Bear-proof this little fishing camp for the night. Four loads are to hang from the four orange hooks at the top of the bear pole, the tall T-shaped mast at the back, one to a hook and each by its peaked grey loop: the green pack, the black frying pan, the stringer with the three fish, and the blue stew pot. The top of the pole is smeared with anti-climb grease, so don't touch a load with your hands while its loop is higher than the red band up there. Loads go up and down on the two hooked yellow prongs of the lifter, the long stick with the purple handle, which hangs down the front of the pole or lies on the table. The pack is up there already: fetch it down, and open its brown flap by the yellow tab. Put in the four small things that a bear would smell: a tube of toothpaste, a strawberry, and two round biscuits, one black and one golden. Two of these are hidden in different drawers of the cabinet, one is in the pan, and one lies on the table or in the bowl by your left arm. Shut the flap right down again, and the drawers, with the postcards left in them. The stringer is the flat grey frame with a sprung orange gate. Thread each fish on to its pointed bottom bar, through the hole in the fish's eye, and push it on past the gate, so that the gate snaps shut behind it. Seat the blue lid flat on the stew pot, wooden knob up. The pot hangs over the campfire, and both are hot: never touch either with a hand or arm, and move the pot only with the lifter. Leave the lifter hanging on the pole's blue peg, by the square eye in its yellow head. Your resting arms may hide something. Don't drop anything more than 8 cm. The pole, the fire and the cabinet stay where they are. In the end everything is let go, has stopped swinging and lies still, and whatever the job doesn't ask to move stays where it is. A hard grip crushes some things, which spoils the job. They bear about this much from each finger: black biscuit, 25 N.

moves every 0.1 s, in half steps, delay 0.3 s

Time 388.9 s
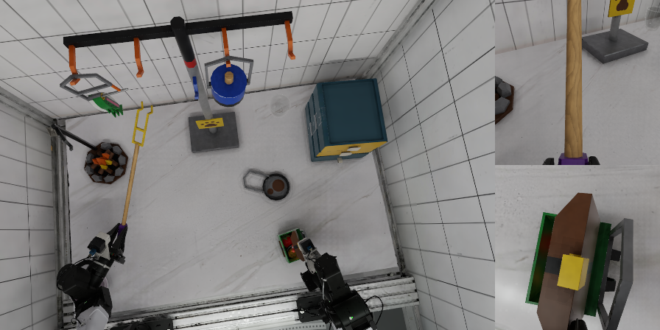C579 R545761229474587542587502549000 L406759253536527589593499463020

R473520509504512500500
R475522507506510499500
R479526507506508499500
R482530508506508499500
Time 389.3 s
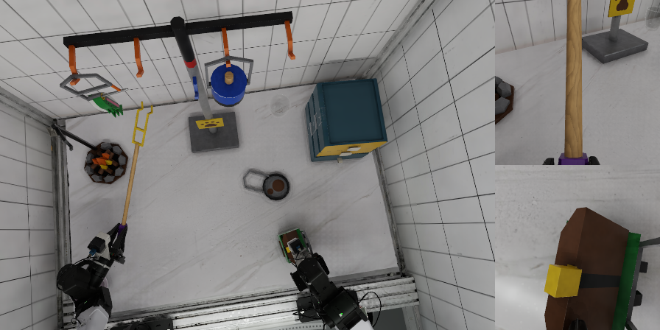C579 R539763229474587541586502550000 L406759253536527589593499463020

R489534509506508499500
R492538506506506498500
R498524510506506498500
R499508513506508499500
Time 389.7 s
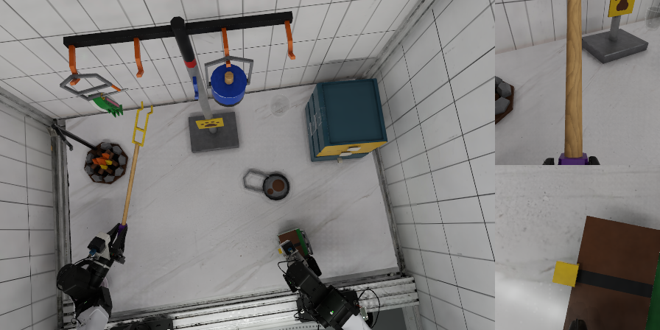C579 R534769227474588540586502552000 L406759253536527589593499463020

R506504513506508498500
R508504509503508497500
R517482499501508493500
R526460489501510491500
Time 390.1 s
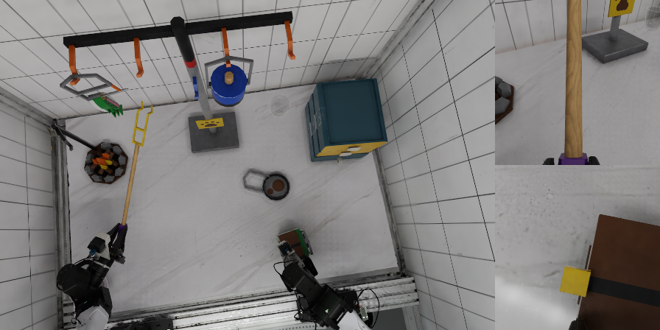C579 R533772227473587541586503552000 L406759253536527589593499463020

R524432485501506493500
R517410488504504498500
R515432494
R517466495500504496500
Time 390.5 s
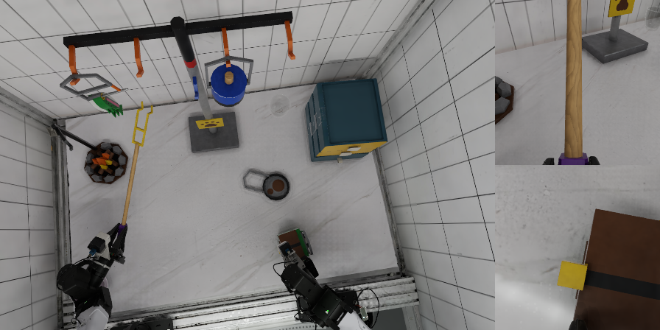C579 R534770226475588540586501551000 L406759253536527589593499463020

R519492494499504492500
R514496498499504494500
R509492501
R508490503
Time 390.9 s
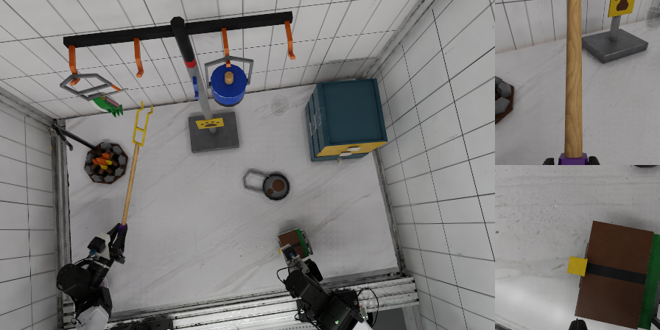C579 R534761225473587542586503551000 L406759253536527589593499463020

R506490504
R502490504
R502494504
R501496502
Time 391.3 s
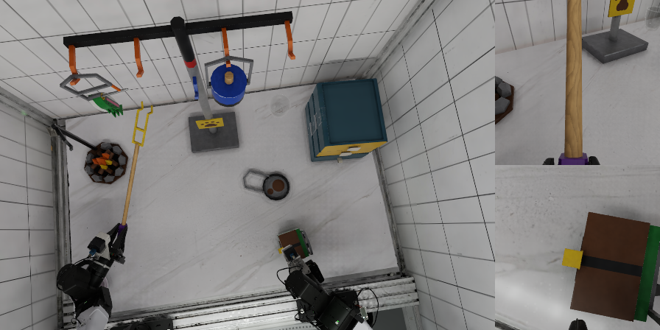C579 R535761225475587542587501550000 L406759253536527589593499463020

hold
hold
R483506538497488488514
R467514575493474475508
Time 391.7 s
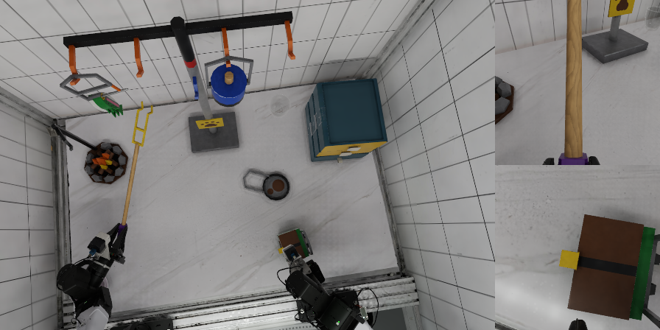C579 R536760225476587543587500549000 L406759253536527589593499463020

R452520606488462468508
R436522615487450471500
R432514614488442477508
R433508614489440481506
R437514612485440480508
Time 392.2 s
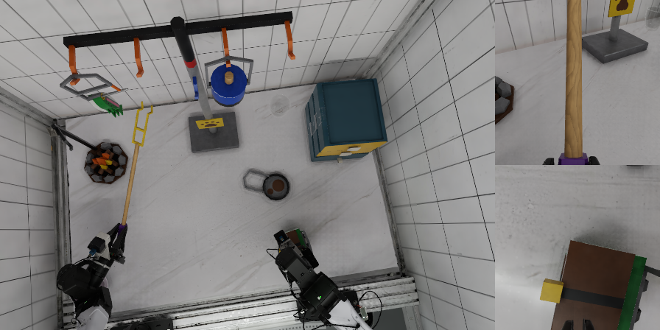C579 R533764236489594533583491555009 L406759253536527589593499463020

R445522604479442481505
R450528597474442481508
R456530591468444481505
R465530576467446484500
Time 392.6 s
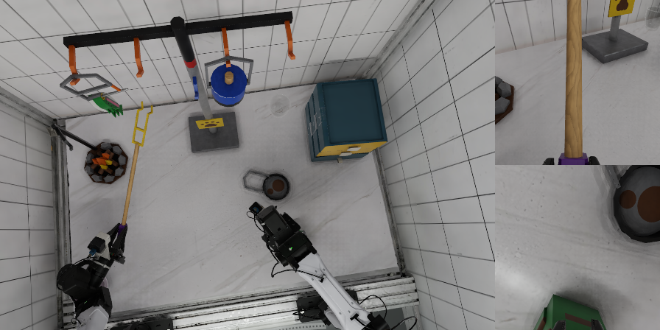C579 R523765257494597525566485573019 L406759253536527589593499463020

R470532563465450485500
R480530544464454487500
R485530530463458490500
R498526501468470492500
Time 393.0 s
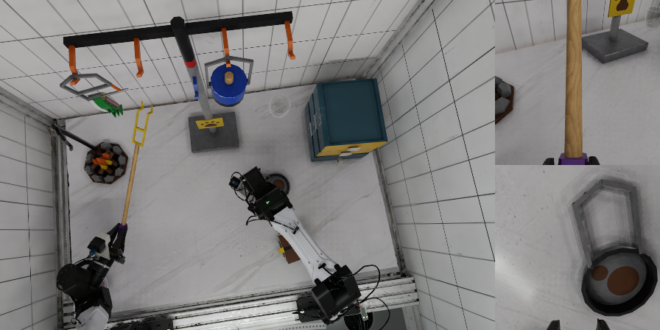C579 R513768278498599516547487587025 L406759253536527589593499463020

R509524476472480495500
R516518461476488495500
R511514469480492498500
R506514478485494500500
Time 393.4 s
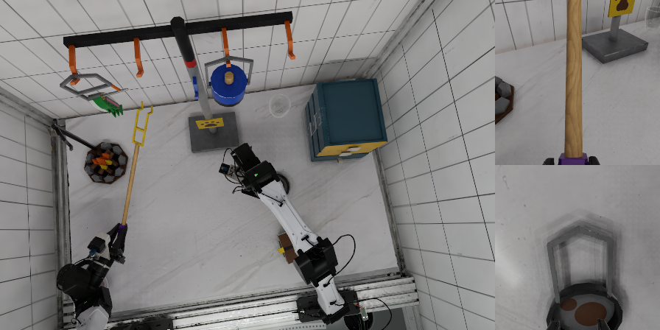C579 R509770288500600508531492595025 L406759253536527589593499463020

R505514481486496502500
R504518483487496501500
R505516487491498499500
R503512492493500499500
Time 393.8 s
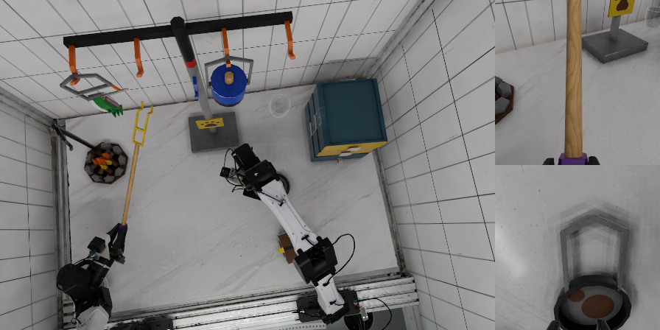C579 R510770286501600504528496596025 L406759253536527589593499463020

R501508493
R502506495
hold
hold
